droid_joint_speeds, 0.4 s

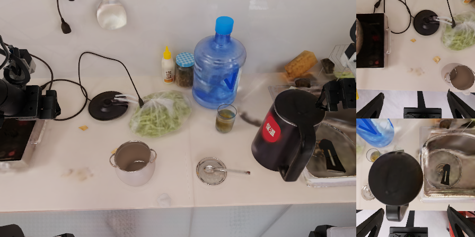R joints -13 77 98 -83 -6 -11, 278 -352 301, 48 2 -88, 0 -100 -2, 92. L joints 13 77 100 -85 6 11, 275 360 306, 48 2 -88, 2 -100 -1, 92. Camera -103 43 725, 64 -2 -77, -3 -100 0

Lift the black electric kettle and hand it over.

[-0.40, -0.21, -0.27, -0.01, -0.46, -0.54, 0.16, 0.00, 0.00, 0.00, 0.00, 0.00, 0.00, 0.00]
